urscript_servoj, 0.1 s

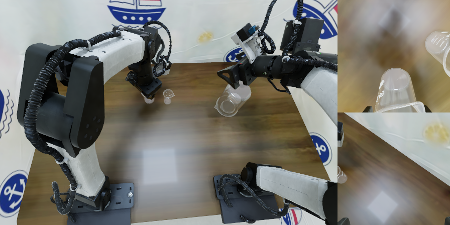R joints -10 74 56 -32 -35 -38, 347 -195 197, 62 46 -63, 63 -77 6, 93. L joints -23 111 83 -58 2 25, 341 76 66, 4 -5 -100, -75 -66 0, 48. Camera -7 50 607, 43 -8 -90, -8 -100 5
servoj([-0.1757, 1.2899, 0.9741, -0.5566, -0.6034, -0.6679]) # right
rq_move(3) # right
servoj([-0.4099, 1.9357, 1.4400, -1.0120, 0.0334, 0.4431]) # left
rq_move(125) # left

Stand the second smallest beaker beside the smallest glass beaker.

servoj([-0.2099, 1.3245, 1.0566, -0.8069, -0.4513, -0.6942]) # right
rq_move(1) # right
servoj([-0.3974, 1.9507, 1.4441, -1.0582, -0.0008, 0.4745]) # left
rq_move(245) # left
